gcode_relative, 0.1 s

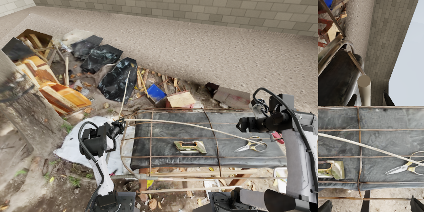R 280 -354 302, 47 1 -88, -1 -100 -2, 92. L 497 333 37, 92 -34 -20, 24 8 97, 28. Camera -68 70 872, 64 1 -76, 0 -100 -1

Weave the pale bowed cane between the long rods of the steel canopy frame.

T2 G91 G1 X1.8 Y-0.6 Z-0.1 A0.0 B0.0 C0.0 S17.9
